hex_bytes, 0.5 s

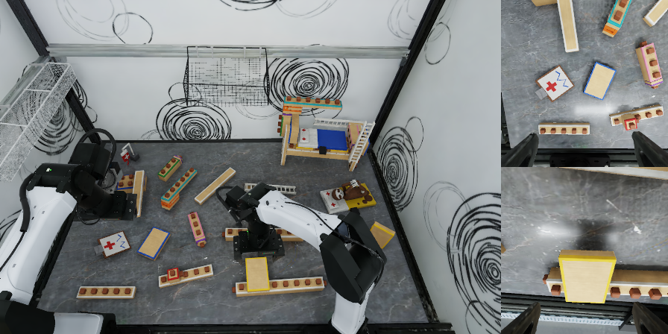R 31 799 324, 0 98 -20, 100 1 9, 85. L -345 670 391, -1 97 26, 100 0 1, 90. Camera 897, 1 77 64, 100 -1 0

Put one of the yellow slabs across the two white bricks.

8047FD8037FB7FE7F2113800800800800800800000
